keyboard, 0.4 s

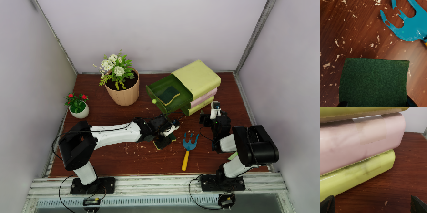R 272 827 519, -2 34 94, 100 -4 3, 89. L 21 837 362, 38 89 24, 53 0 -85, 51. Camera 920, -1 83 56, 100 1 0

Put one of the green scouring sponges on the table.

L> a1 f30 x10
